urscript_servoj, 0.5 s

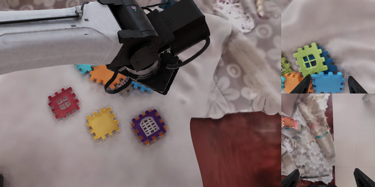R joints -12 76 98 -85 -7 -11, 270 -438 310, 45 2 -89, 1 -100 -2, 95. L joints -69 120 85 -48 -15 -36, 190 29 27, 28 -1 -96, -52 -84 -14, 67. Camera -118 13 711, 36 4 -93, -11 -99 -9
servoj([-0.2133, 1.3332, 1.7045, -1.4853, -0.1209, -0.2000]) # right
rq_move(0) # right
servoj([-1.1980, 2.0944, 1.4753, -0.8348, -0.2551, -0.6201]) # left
rq_move(75) # left

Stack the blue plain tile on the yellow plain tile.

servoj([-1.2001, 2.0903, 1.4714, -0.8347, -0.2556, -0.6177]) # left
rq_move(142) # left
